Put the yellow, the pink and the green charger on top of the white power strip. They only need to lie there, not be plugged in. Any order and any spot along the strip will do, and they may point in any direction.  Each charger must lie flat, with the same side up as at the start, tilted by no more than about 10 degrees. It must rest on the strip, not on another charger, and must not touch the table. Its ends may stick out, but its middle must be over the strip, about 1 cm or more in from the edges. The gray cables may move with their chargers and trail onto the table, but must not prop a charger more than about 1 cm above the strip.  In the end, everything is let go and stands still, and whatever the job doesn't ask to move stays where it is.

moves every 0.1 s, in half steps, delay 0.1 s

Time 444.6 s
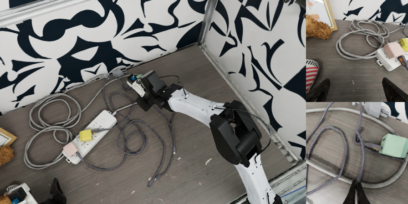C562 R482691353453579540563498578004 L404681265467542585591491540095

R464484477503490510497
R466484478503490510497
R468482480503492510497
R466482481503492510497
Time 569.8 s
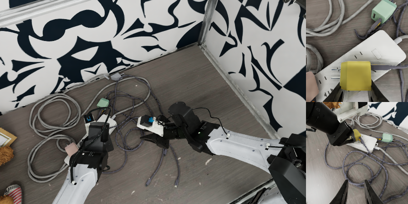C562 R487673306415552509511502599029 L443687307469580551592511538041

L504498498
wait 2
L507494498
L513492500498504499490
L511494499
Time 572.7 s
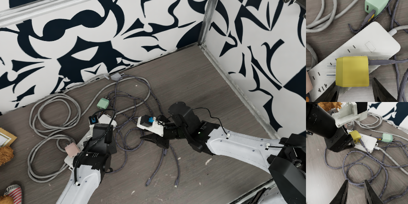C562 R487673306415552509511502599029 L446688305471582550593512534059

L495486509506498499500
L498486509
L498488509
L498488509
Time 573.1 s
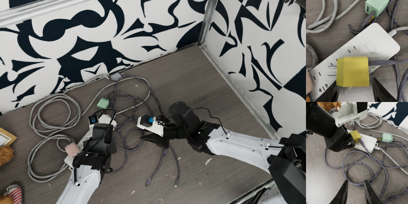C562 R487673306415552509511502599029 L446688305471581550593512534059

L498488509
L499488507
L498488509
L499490507
L499490507
L498490506
L498492506
L501466498
L505442494
L505408481
L504388472
L479416458506488499500
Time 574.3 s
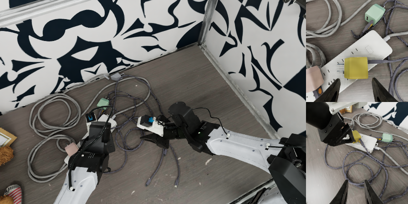C562 R487673306415552509511502599029 L446676304471580553593511534059

L460454448507478498500
L444500446504474498500
L437530451502474497500
L446530468504478498500
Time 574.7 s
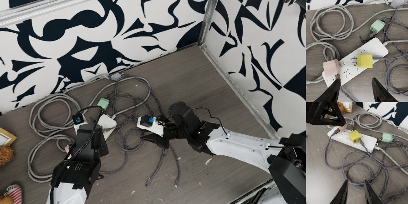C562 R487673306415552509511502599029 L442667298468578555591508541059

L462518483507482498500
L466506488511484499500
L463506486512484497500
L459508481511482499500
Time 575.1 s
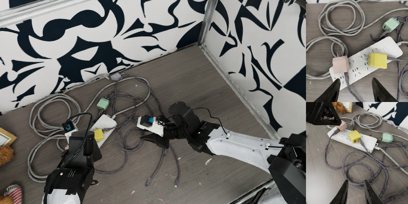C562 R487673306415552509511502599029 L435670294464577553587506549059

L462510483508484499500
L471510488508486499500
L475510490507488498500
L476510489507488498500
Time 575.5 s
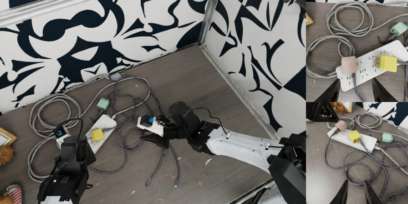C562 R487673306415552509511502599029 L430670292461575554584504554059

L477510490506490499500
L479510488506490499500
L480510490504490498500
L483510492503492500500
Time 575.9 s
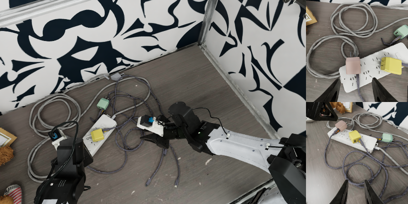C562 R487673306415552509511502599029 L428670291460574554582503557059

L487510495503494500500
L492510494
L494512495
L494510495
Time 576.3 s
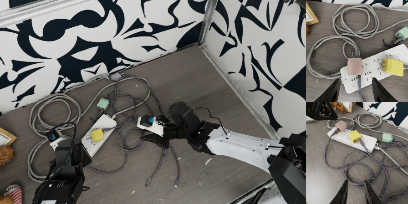C562 R487673306415552509511502599029 L427670290459573554581502558059

L494510495
L494510495
L494510495
L494510495
L494510495
L494510495
L494510495
L495508496
L497504498
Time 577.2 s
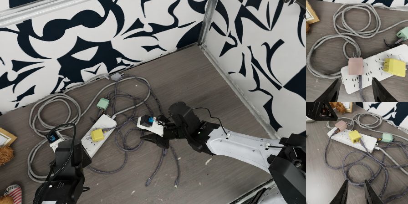C562 R487673306415552509511502599029 L427671290459573554581502559059

hold
hold
L494516508
L487530513498498499500
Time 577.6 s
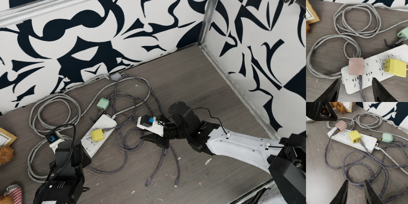C562 R487673306415552509511502599029 L426671290459573554580502559059

L484544520497498498500
L486560522492498497500
L491560521492500497500
L496548522495502496500
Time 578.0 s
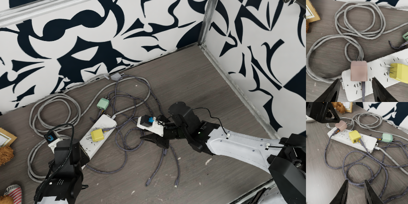C562 R487673306415552509511502599029 L423677291457574552579503562059

L499534524
L500532523
L501532521
L502532520
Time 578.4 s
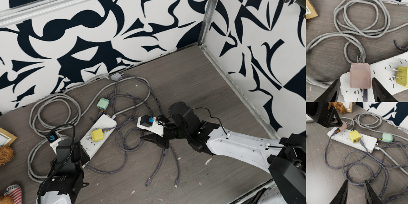C562 R487673306415552509511502599029 L422680293457574552578502562059

L502534517497504498500
L503536515497504498500
L505532514497504498500
L506526512497506498500
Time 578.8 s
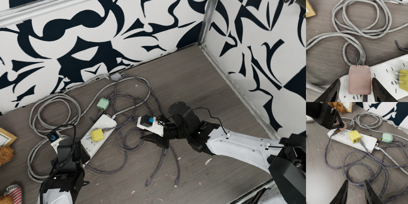C562 R487673306415552509511502599029 L421682294457573552578502562059

L505524509497506498500
L504524508495506496500
L505524507494506498500
L506526505494506498500
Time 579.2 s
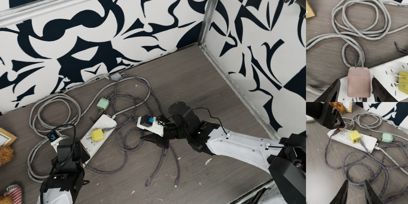C562 R487673306415552509511502599029 L421682295457573553578501563059

L508526506494506498500
L509526505494506498500
L509526505492506497500
L508526503492506497500
L508526503492506497500
L508526503492506497500
L508526503492506497500
L508526503492506497500
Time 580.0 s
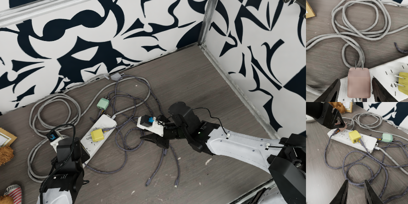C562 R487673306415552509511502599029 L421682295457573553578500562059

L508522503494504498500
L505510504
L503500505
L502496504
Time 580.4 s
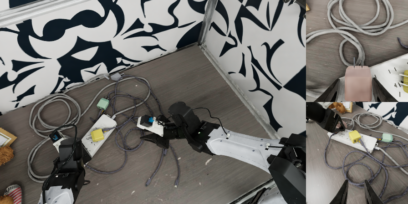C562 R487673306415552509511502599029 L422686295459575552579501561059

L502496504
L502496504
L502496504
L502496504
L502496504
L502496504
L502496504
L502498504
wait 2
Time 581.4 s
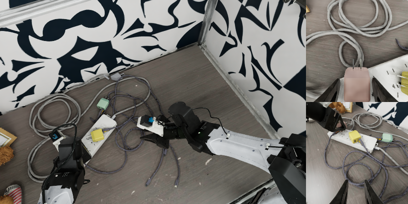C562 R487673306415552509511502599029 L422685295459575552579501561059

L501504498
L501502498
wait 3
L501502498499500502460
L501502498500500500460
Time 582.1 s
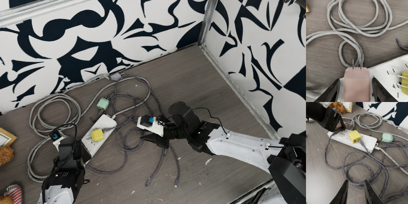C562 R487673306415552509511502599029 L422685295459575552579501561041

L501502498500500500460
L498500499500500500463
L500500500500500500463
L501500498500500500463
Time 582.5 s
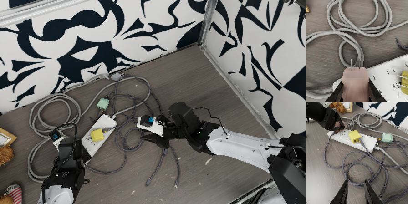C562 R487673306415552509511502599029 L422685295459575552579501561038

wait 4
L500488497498506499490
L501474496494514498490
L503464492494528495490
L504454488494538495490
L503454490498548496490
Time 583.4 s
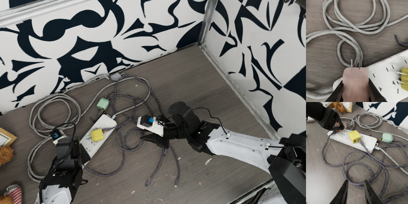C562 R487673306415552509511502599029 L422685295464578552583502555038

L508462493501554498490
L513478493500560500490
L516492490497562500490
L517492491497564500490
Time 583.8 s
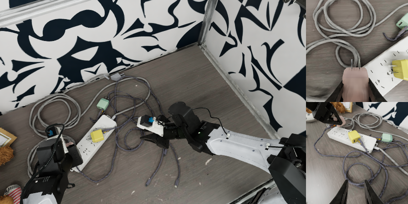C562 R487673306415552509511502599029 L421680295480579559595500532038

L517488491500566500490
L519488489502566501490
L520486488502566501490
L521486489500566500490
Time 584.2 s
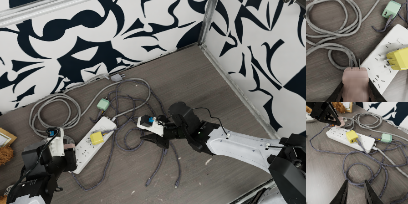C562 R487673306415552509511502599029 L421681294495579561600500509037

L520484490501566498490
L521488493501566498490
L521504486497566498490
L525516494492534497490
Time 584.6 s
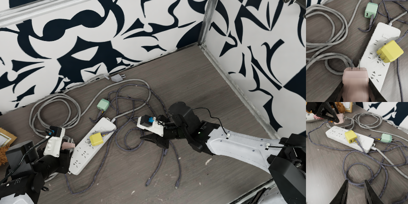C562 R487673306415552509511502599029 L422677295514578561597501477037

L528518504492502497490
L529514515492478497490
L523512523494468498490
L511512524497464498490
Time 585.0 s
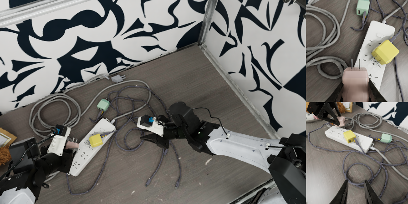C562 R487673306415552509511502599029 L425679296515580559597500476037

L496508518498470499490
L492504519501472498490
L494500521501474498490
L496500525503472500490
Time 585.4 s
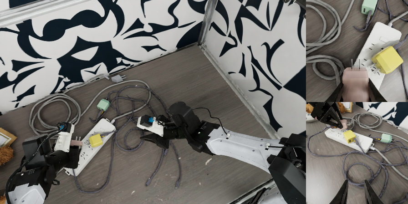C562 R487673306415552509511502599029 L426681298507582557599499488037

L501496528503474500490
L502492530506474499490
L497490526506478499490
L495488519506484499490
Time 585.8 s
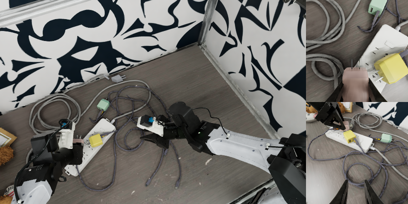C562 R487673306415552509511502599029 L427683300501583556600500498037

L495488516508490499490
L496488515508494499490
L497488513507496498490
L497490513506496499490
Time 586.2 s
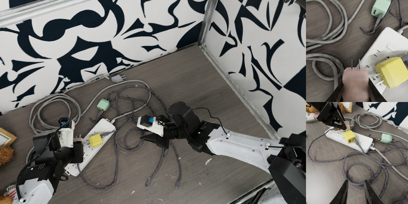C562 R487673306415552509511502599029 L427683300499583556600500502037

L499490512506496499490
L499490512506496499490
L499490512506496499490
L500490513506496499490
L500490513506496499490
L500490513506498499490
L500490513506498499490
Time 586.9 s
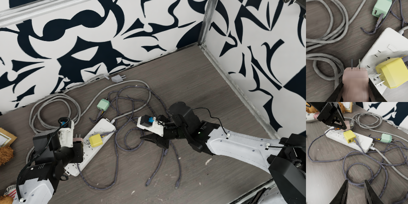C562 R487673306415552509511502599029 L427683301498583556600500503037

L500490513506498499490
L500490510506498499490
L500492510506498499490
L500492510506498499490
L500492510506498499490
L500492510506498499490
L500492510506498499490
L500492510
L501494506
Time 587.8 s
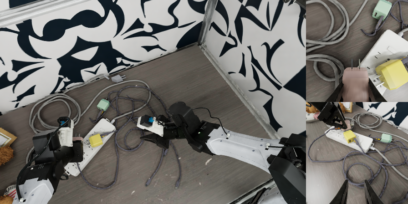C562 R487673306415552509511502599029 L427682301498582557600500504037

L502496504
L500496503
L502498504
L500498503
L501502493500506500490
L501504486497512500490
L501506483497512500490
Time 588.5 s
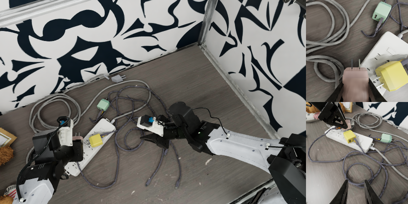C562 R487673306415552509511502599029 L427682302498581558600500504037

L504512482497514500490
L502518481496512499490
L501518483497510498490
L501518488498508499490
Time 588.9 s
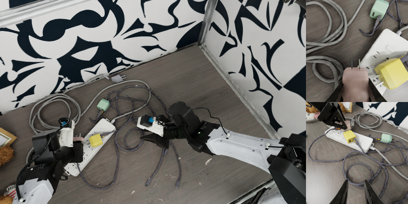C562 R487673306415552509511502599029 L427683301500582558600500500037

L501522488498506499490
L501524488497506500490
L503524490496506499490
L503522490496506499490
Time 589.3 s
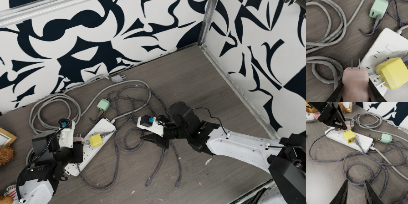C562 R487673306415552509511502599029 L427683301500581559600500499037

L501520488496504499490
L501516488
L501516488497504498490
L501516488497504498490
L503516487496504499490
L503516487496504499490
L503516487496504499490
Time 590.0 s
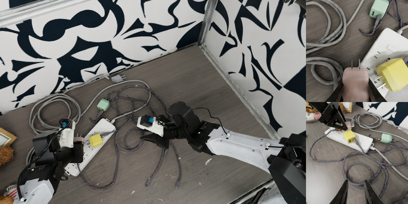C562 R487673306415552509511502599029 L427684302500581559600500499037

L503518487496504499490
L503516487496504499490
L503516487496504499490
L503518487496504499490
L503518487494504498490
L503518487494504498490
L503518487494504498490
L503516487496504499490
L503514487496504499490
L503514487496504499490
L501512488
L503514487
L501514488
L501512488
L501512488
L501512488
L501512488
L500514484
L498514483
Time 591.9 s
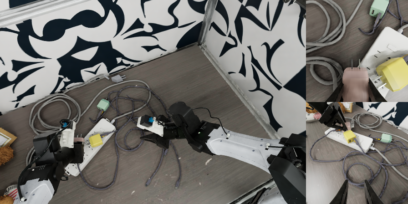C562 R487673306415552509511502599029 L427685301501581558600500498037

L497510485
L499506489
L499506489
L499506489
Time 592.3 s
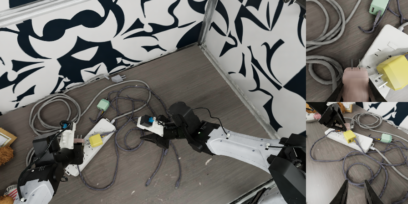C562 R487673306415552509511502599029 L427685301502581558600500497037

L499506489
L499506489
L499506489
L500506487
L500506487
L500506487
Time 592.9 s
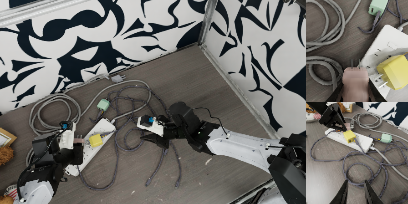C562 R487673306415552509511502599029 L427685301502581559600500497037

L500506487
L499506489
L499506489
L500506490
L500506490
L500506490
L500506490
L500506490
L500506490
L500506490
L501506493
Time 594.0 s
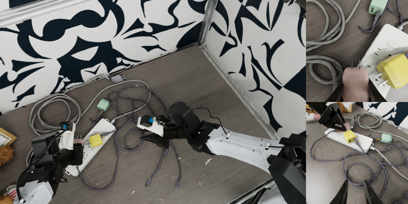C562 R487673306415552509511502599029 L427685300502581559600500496037

L501506493
L501506493
L501506493
L499506494
L501506496
L501506496
L501502496497500498514
L501496498497500498514
L501496498497500500513
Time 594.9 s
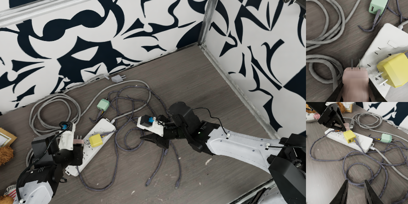C562 R487673306415552509511502599029 L427686299502582557600499497043

L501490508
L501482518509500502500
L500480523510500503500
L500480523510500503500
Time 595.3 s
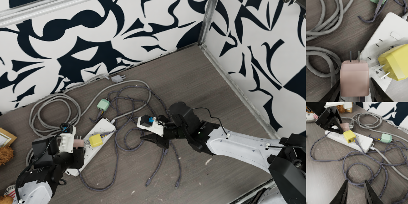C562 R487673306415552509511502599029 L427688296503585553600498497050

L499480524512500501500
L499478524512500501500
L499478524512500501500
L499478524512500501500
L499478524512500501500
L499478524512500501500
L499478524510500503500
L500480523510500503500
L500482520509500502500
L500482520509500502500
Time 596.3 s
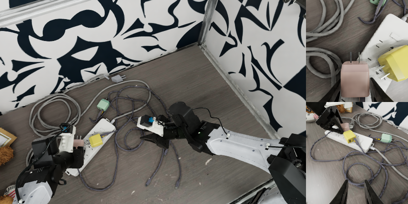C562 R487673306415552509511502599029 L427687297503584554600498497050

L501482518509500502500
L501482518509500502500
L499484517509500502500
L500484516507500501500
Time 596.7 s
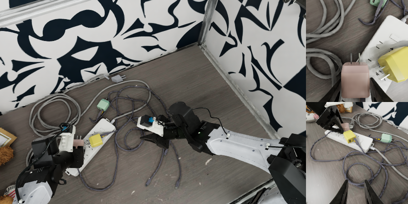C562 R487673306415552509511502599029 L426687298503584555600499497050

L500486516506500502500
L502486514506500502500
L502486514506500502500
L500486516506500502500
L499486514506500502500
L499486514506500502500
L502486514506500502500
L502486514506500502500
L501464506506500502500
L500440497506500502500
L505404481506500502500
L509374469507500501500
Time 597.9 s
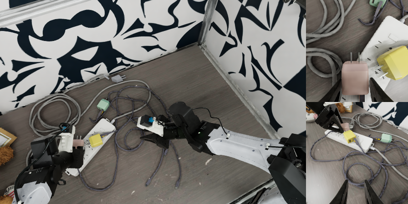C562 R487673306415552509511502599029 L427685296503584555600499497050

L515392474509484502500
L519430479506470502500
L522476482502456501500
L529506479497448500500
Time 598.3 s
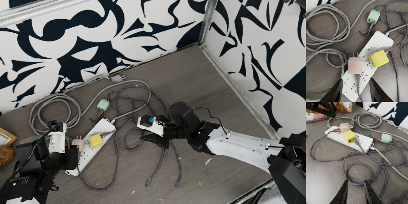C562 R487673306415552509511502599029 L429668293496580559600500506050

L524512479497442500500
L518500484503438502500
L515492484506436502500
L515492481508434503500
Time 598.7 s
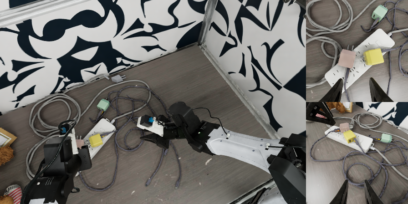C562 R487673306415552509511502599029 L436671291482582555596501529050

L509494482505444504500
L502494484505452504500
L493494489505464504500
L491492495505474504500
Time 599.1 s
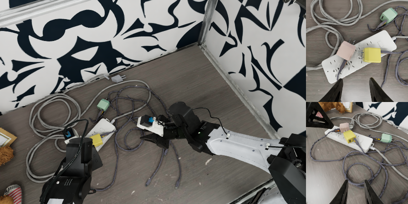C562 R487673306415552509511502599029 L439671288471581550587501549050

L490492500503482505500
L496494502502486504500
L500494503502488504500
L502494504502486504500
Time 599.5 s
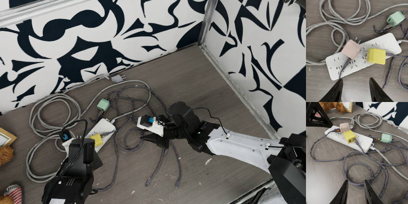C562 R487673306415552509511502599029 L438671288467581549584501555050

L505496504502486504500
L506498502501484506500
L507502501501482506500
L506502499501480506500
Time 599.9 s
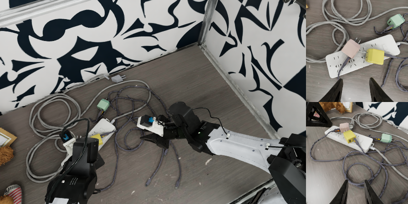C562 R487673306415552509511502599029 L440670287465580548581501558050

L505502497501476506500
L505502497501474506500
L508502496501470506500
L508504493501468506500
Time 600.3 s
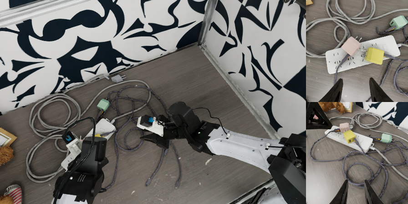C562 R487673306415552509511502599029 L442671287460580545575501566050

L503504492499474507500
L503504490499474507500
L503502490499472507500
L507502491499470507500
